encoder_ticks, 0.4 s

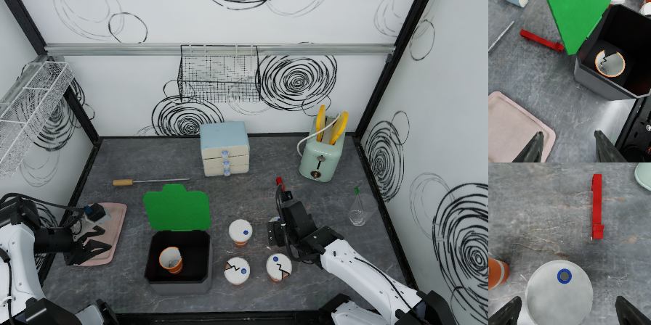R joints 31 61 36 -28 12 15, 261 -191 103, 61 10 -79, 19 -98 2, 89. L joints 36 66 62 -88 39 93, 188 310 195, 34 -54 -77, -84 -54 0, 49. Camera -132 -48 895, 63 -2 -77, -2 -100 1
2396,2748,2455,1730,2188,2221,89,2459,2801,2753,1048,2491,3106,49

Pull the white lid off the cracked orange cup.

2390,2776,2418,1824,2152,2185,90,2459,2801,2753,1048,2491,3106,50
